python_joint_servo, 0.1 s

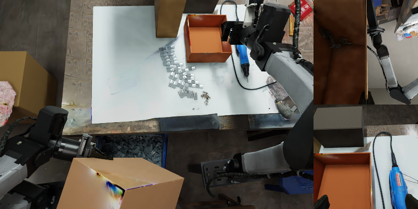R joints -9 95 62 -4 -5 -1, 470 -372 150, 79 -4 -61, -8 -100 -3, 93. L joints -28 65 23 -27 70 -99, 87 87 118, -32 -89 -31, 89 -40 22, 2. Camera 61 -12 727, 27 -9 -96, -12 -99 6
right.servo_j([-0.163, 1.664, 1.083, -0.073, -0.088, -0.024])
right.gripper.move(0.093)
left.servo_j([-0.483, 1.136, 0.409, -0.464, 1.225, -1.733])
left.gripper.move(0.002)

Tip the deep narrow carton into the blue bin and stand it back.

right.servo_j([-0.160, 1.623, 1.089, -0.085, 0.038, 0.016])
left.servo_j([-0.466, 1.161, 0.367, -0.571, 1.399, -1.761])
left.gripper.move(0.000)
